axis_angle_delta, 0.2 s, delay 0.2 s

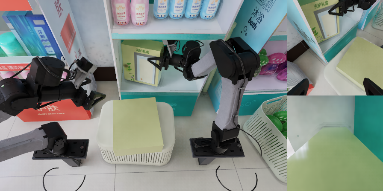R 395 -61 173, 32 95 -1, 94 -32 -10, 69. L 145 160 234, 54 -61 -58, -76 -66 0, 92. Camera -245 -2 724, 59 -2 -81, -2 -100 2

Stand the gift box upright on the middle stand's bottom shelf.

right position: -0.1 0.1 2.0; rotation: 0.32 -0.95 0.07 5.1; gripper: 2.8
left position: 0.1 -0.1 0.2; rotation: -0.77 -0.14 -0.62 0.7
